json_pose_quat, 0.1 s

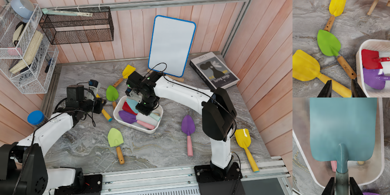R 281 -13 126, 10 10 -99, 79 -62 2, 19. L 352 201 130, 63 -39 -67, -41 -90 14, 28. Camera -116 1 846, 55 -2 -84, -8 -100 -2
{"right": {"position": [0.281, -0.013, 0.126], "rotation": [0.024, -0.896, -0.438, -0.067], "gripper": 0.019}, "left": {"position": [0.352, 0.201, 0.130], "rotation": [0.146, 0.899, -0.166, 0.377], "gripper": 0.028}}

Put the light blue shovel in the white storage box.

{"right": {"position": [0.293, 0.002, 0.103], "rotation": [0.039, -0.842, -0.533, -0.064], "gripper": 0.000}, "left": {"rotation": [0.146, 0.899, -0.165, 0.378], "gripper": 0.027}}
